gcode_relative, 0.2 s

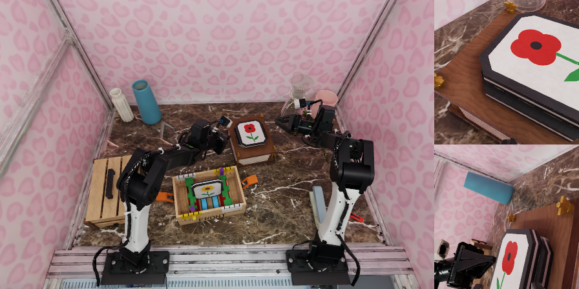R 504 -223 143, 42 90 -14, 32 -29 -90, 34. L 458 -13 101, 55 -68 -48, -78 -63 0, 2. Camera -136 20 940, 55 1 -83, -1 -100 -2

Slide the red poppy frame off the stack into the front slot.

T1 G91 G1 X-5.9 Y0.6 Z1.0 A5.0 B6.0 C0.2 S33.7
T2 G91 G1 X0.6 Y-0.6 Z-0.8 A0.0 B0.0 C0.0 S1.8
